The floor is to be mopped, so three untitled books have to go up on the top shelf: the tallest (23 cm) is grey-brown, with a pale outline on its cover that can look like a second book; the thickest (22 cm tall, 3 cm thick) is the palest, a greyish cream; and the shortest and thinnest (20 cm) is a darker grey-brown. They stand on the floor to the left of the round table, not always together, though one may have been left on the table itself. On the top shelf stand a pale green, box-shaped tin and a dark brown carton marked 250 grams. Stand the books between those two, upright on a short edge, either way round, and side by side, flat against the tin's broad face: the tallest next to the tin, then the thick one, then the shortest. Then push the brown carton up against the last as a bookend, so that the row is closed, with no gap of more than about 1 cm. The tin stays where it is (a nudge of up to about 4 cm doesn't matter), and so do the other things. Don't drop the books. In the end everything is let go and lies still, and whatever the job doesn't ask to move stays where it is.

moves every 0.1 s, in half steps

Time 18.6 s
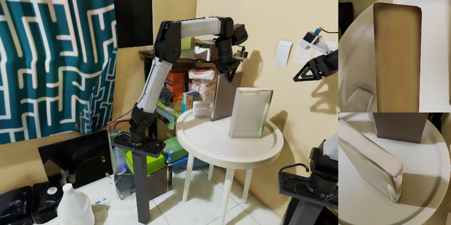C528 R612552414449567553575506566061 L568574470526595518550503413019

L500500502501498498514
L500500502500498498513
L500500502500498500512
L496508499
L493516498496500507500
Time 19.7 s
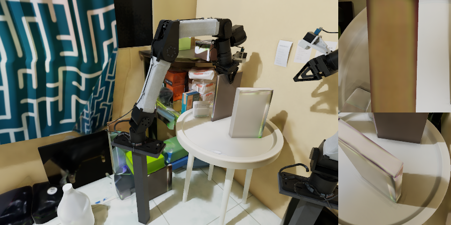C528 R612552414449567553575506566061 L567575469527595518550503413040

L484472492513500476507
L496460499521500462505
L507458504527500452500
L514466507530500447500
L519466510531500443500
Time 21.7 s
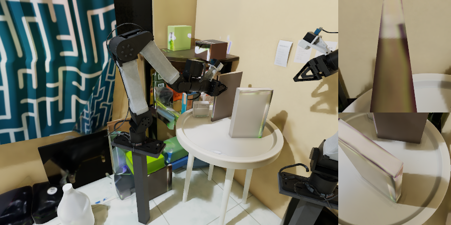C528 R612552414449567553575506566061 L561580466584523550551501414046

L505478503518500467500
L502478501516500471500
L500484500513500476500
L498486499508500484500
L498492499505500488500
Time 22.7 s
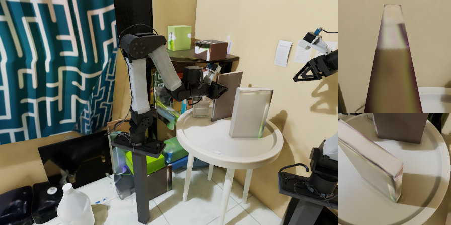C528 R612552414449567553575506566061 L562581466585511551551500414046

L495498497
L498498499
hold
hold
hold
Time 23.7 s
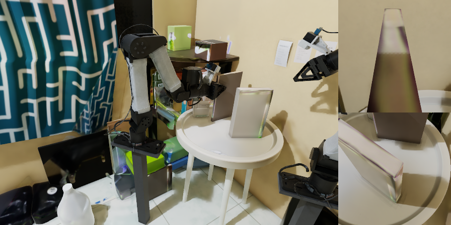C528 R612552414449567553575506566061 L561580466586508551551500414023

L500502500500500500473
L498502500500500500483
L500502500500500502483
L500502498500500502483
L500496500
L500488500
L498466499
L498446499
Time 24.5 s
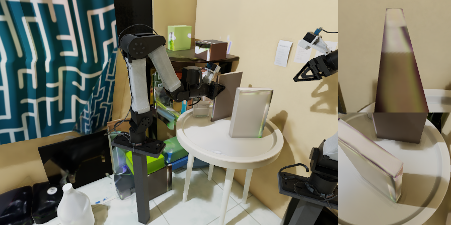C528 R612552414449567553575506566061 L561580466585510551551500414018

L487416491500504500490
L482390484501508498490
L469366468504514493490
L462346462505520488490
L456336455509522485490
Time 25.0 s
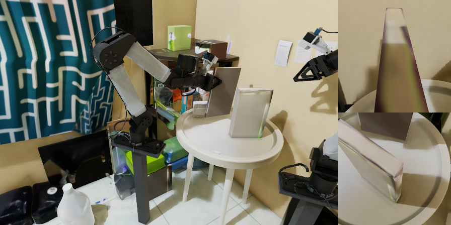C528 R612552414449567553575506566061 L554569461587518546546499411018

L452334450509524487490
L449336445510526489490
L443336444508526492490
L428326452510520489490
L417318457512516489490
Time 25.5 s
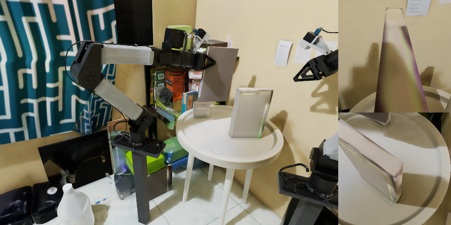C528 R612552414449567553575506566061 L543546455591519536537497407018

L407310474513508486490
L403306485515500486490
L402312506517490485490
L403322516519482485490
L408332529521476484490
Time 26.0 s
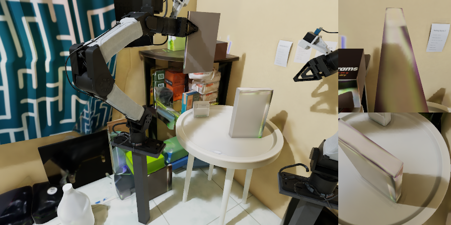C528 R612552414449567553575506566061 L523516462586513549550497413018

L410336535521474484490
L412334536523474484490
L415332538523472484490
L422342550523476486490
L429354563522480488490
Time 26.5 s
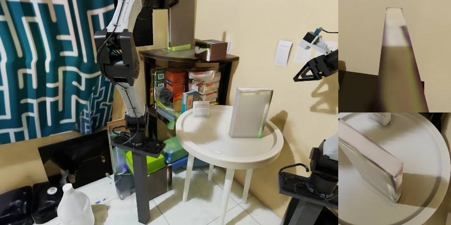C528 R612552414449567553575506566061 L503492480571507570571495429018

L445388586521492493490
L462420604520502497490
L490466616517516502490
L507488618519524503490
L521498610524532506490
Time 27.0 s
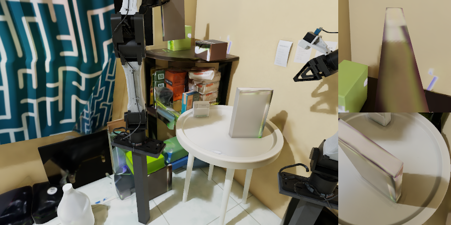C528 R612552414449567553575506566061 L496495511571511569570486430018

L530496602529536509490
L542484593535536510490
L553480588537534509490
L567472570537530509490
L576466557537526507490
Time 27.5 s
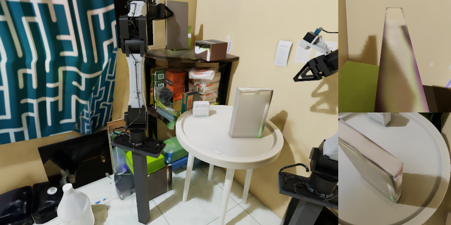C528 R612552414449567553575506566061 L503509539581514557559487420018

L574458539534520504490
L567456529530514503490
L548450511527508501490
L533446500525504500490
L514444488523500500490
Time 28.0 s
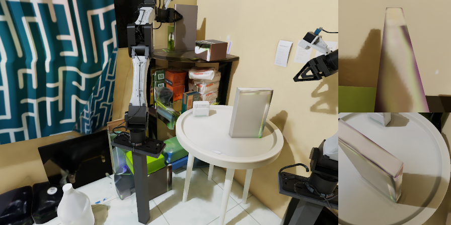C528 R612552414449567553575506566061 L514512548585513551552491415018

L504440484523500500490
L503442481521500501490
L503444481521500501490
L503444481521500501490
L503446481522502499490
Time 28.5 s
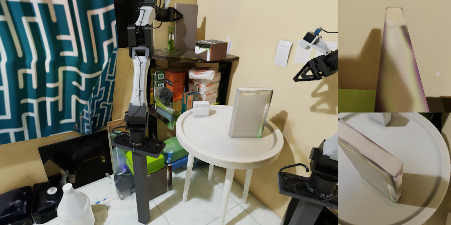C528 R612552414449567553575506566061 L514510548584513552553493416018

L503448481520502499490
L502462485516502500490
L502466485512502499490
L500468485512502499490
L501476487508502500490
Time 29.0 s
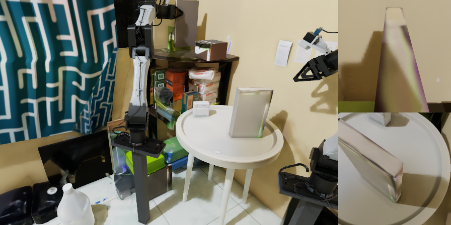C528 R612552414449567553575506566061 L515507547585509552553498415018

L500482490
L500486490
L500496494
L500512500
L499514502494498500490
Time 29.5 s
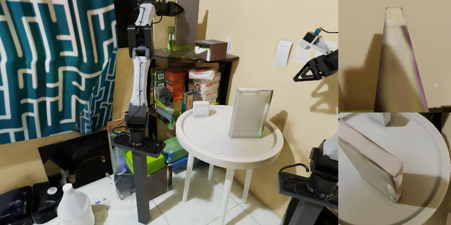C528 R612552414449567553575506566061 L515503546585507552552502415018

L499514502494498500490
L499512502
hold
L500490498
L498490499
L500492498
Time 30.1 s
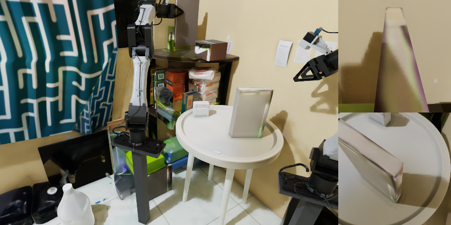C528 R612552414449567553575506566061 L515506546585509552552499415018

L500492498
L500494500
hold
L499502504
L499504504
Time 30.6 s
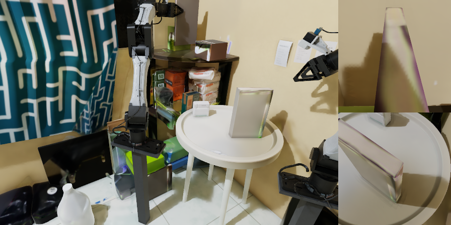C528 R612552414449567553575506566061 L515504545585508552553500415018

L501504504
L501504504502500500490
L501504504
L499510504504502499490
L498512500
L498516499
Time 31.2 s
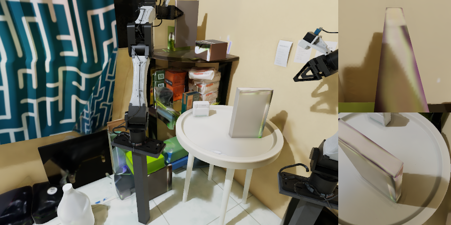C528 R612552414449567553575506566061 L515508547585508553553499415018

L497514497
L497508495506500500490
L496504493
L496502493504502501490
L496502493
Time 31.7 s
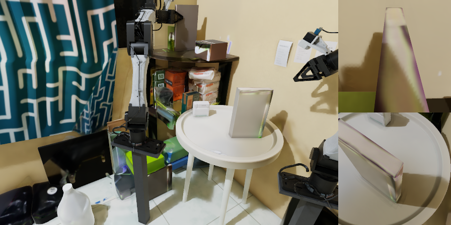C528 R612552414449567553575506566061 L515512547585508552553499415018

L497504495
L497510495502500500490
L497506495
L497504497
L498504499498502500516
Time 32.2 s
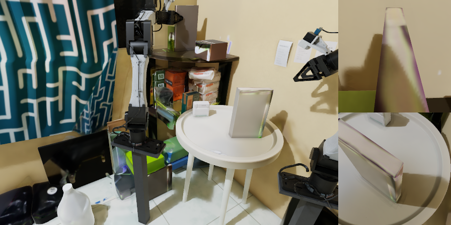C528 R612552414449567553575506566061 L515513546585507553553500415018

L498504499498500500516
L498504499498500500514
L497516503492500502500
L499534511486500501500
L498542515484500502500
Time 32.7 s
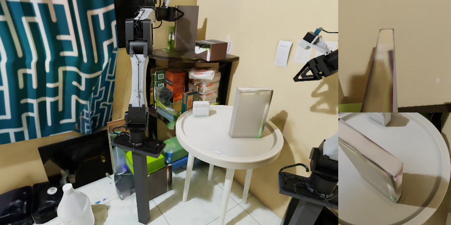C528 R612552414449567553575506566061 L515508544585504553553505415033

L493542512484500502500
L487540507486498501500
L470534497488494501507
L453530485490490500507
L436510468496488499509
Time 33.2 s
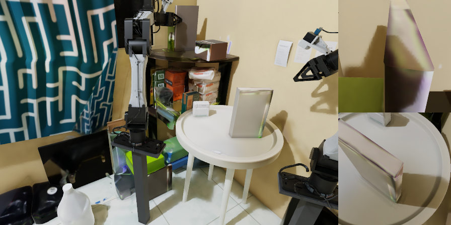C528 R612552414449567553575506566061 L510516545583510555555497417040

L434484457504486499505
L427472448508490498500
L422476445508496500500
L449496418506504499505
L479512392504512499505
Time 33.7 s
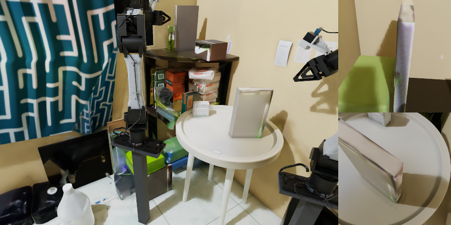C528 R612552414449567553575506566061 L495514534579509561562496421047

L536524363503522497508
L572514350508526498505
L589514346510528498508
L594516349510528498505
L587524354508526498508
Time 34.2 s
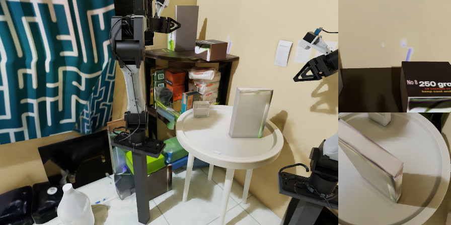C528 R612552414449567553575506566061 L509519503588507548548498412059

L583530362505524497505
L581540369503520497507
L580548373501516498505
L577560380500514498506
L573568387500512498500
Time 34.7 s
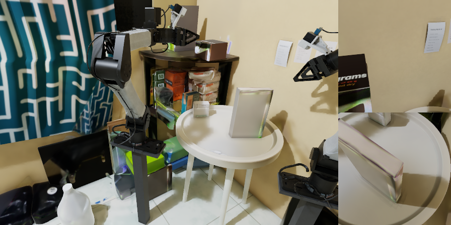C528 R612552414449567553575506566061 L528528471596505528528499404069

L569582398500510498500
L569590404500508500500
L567598413500504500500
L565600420502502500500
L561606429502500500505
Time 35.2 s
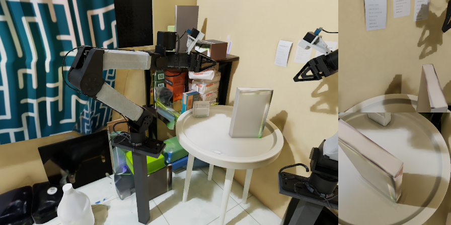C528 R612552414449567553575506566061 L544549445599509511511498401071

L558608436503498497505
L552602446505496495500
L550594454504496493500
L540568471506494490500
L533544482505494488500
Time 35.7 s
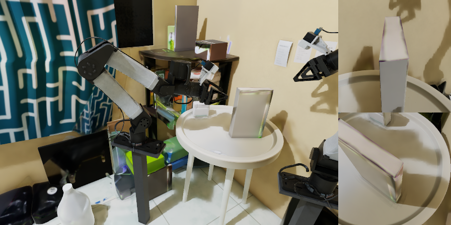C528 R612552414449567553575506566061 L554575430599516503504497400074

L519510493506492484500
L514492497506494482500
L505488503504494484500
L501492504501494489500
L499496504500494494500
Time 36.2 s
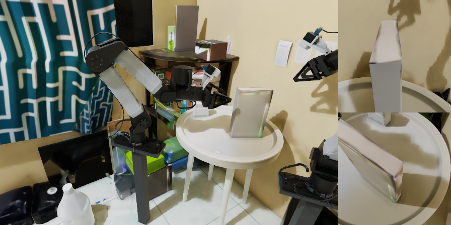C528 R612552414449567553575506566061 L556575429599509505505500400074

hold
L497506503
L497506503
L499506502
L500504502
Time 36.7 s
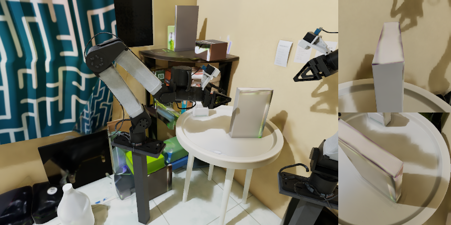C528 R612552414449567553575506566061 L556575429599508507507500400074

hold
hold
hold
hold
L504504499
L510506498
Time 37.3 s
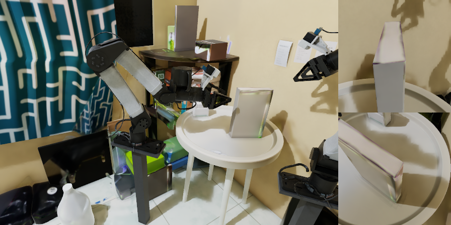C528 R612552414449567553575506566061 L556576429599509507507500400074

L525512500
L537512501
L553510505501498496494
L565496506504496491494
L572484509505494486493
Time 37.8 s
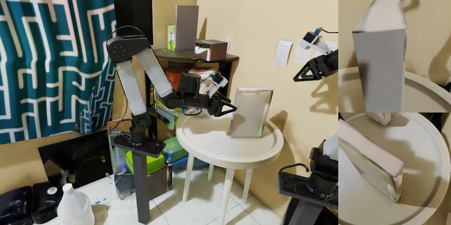C528 R612552414449567553575506566061 L564585428599515506507499400068

L570480509504494484500
L556476511504494484500
L542476510503496487500
L525472508503496487500
L516474504501498489500
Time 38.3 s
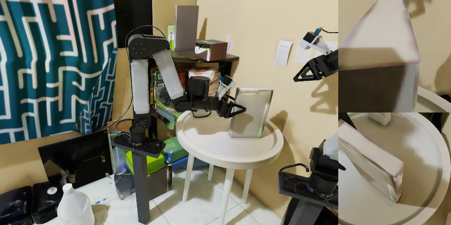C528 R612552414449567553575506566061 L572585429599511509509500400066

L511478503502500491500
L509482504
L509486504
L509488504
L507490502
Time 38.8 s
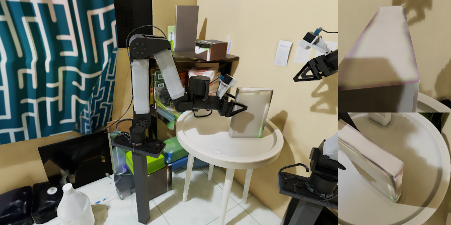C528 R612552414449567553575506566061 L573584429599509509509500400066

L505492503
hold
hold
hold
hold
hold
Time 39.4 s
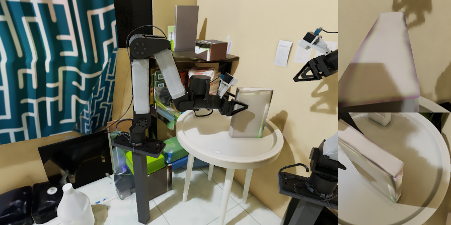C528 R612552414449567553575506566061 L573583429599508509509500400066

L500502506500502502486
L501502512500506502486
L501502512499506502460
L501506504499506502460
L500510494499506504462
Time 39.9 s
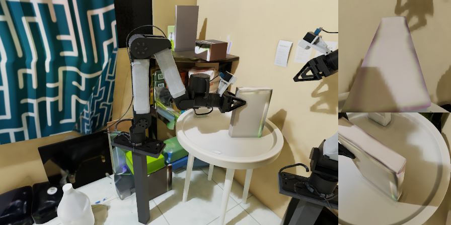C528 R612552414449567553575506566061 L574582431599507508508500400030

L499510496499504504470
L499510496499504504470
L499510496499504504470
L499504496
L499496496
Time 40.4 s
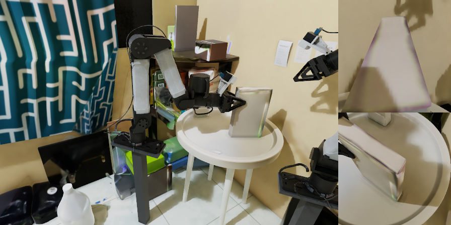C528 R612552414449567553575506566061 L574582432600507507507500400030

L497474497
L495454497
L472422503500500500490
L453392512
L430364524503496487490
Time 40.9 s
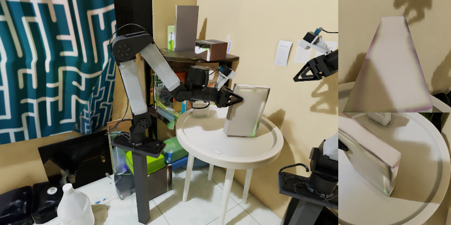C528 R612552414449567553575506566061 L569577432599516507507497400030

L415342532505496480490
L407334532507496478490
L402334529507498480490
L395338524508500482490
L388340522506500484490
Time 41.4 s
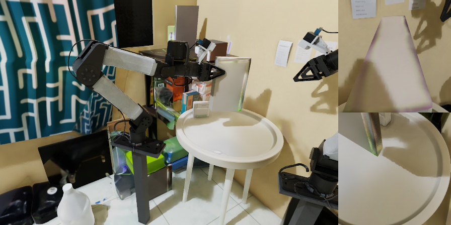C528 R612552414449567553575506566061 L549552443598510514515497401030

L384344523507496486490
L386346520509492485490
L387352520509486487490
L391358519509482487490
L392362523510474489490
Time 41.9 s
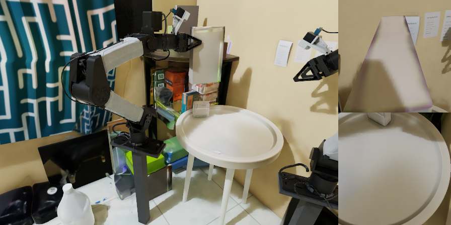C528 R612552414449567553575506566061 L526527455594505533533496406030

L395364526512466489490
L399368532512458491490
L402372539513450493490
L407384550511444495490
L408390560510438498490
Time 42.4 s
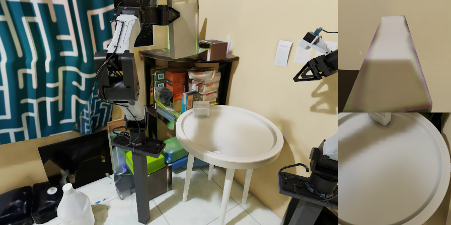C528 R612552414449567553575506566061 L504504466578501563563497422030

L416400585510440500490
L420406611510444500490
L450438638509468504490
L477464654510488506490
L513488651512514507490
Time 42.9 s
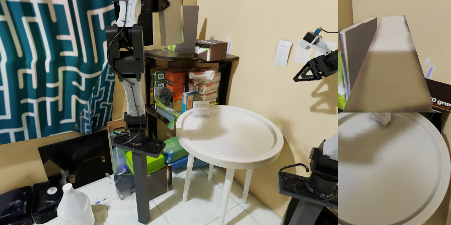C528 R612552414449567553575506566061 L494500495563509577577490437030

L541490640519534510490
L568476615529546509490
L588458596537554507490
L594450571540548504490
L593450559540540502490
